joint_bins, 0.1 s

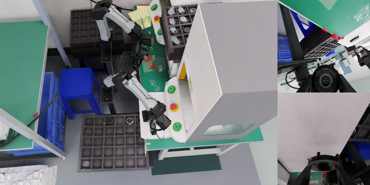R joints -47 125 101 -82 -8 36, 259 -401 64, -8 30 -95, -99 -11 5, 45. L joints -22 86 48 -42 47 -70, 200 -54 97, -16 -72 -68, 73 -55 41, 45. Camera 152 -873 1353, 4 44 -90, 100 -8 0

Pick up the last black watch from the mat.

129 132 130 128 129 123 107 133 135 131 122 139 131 107
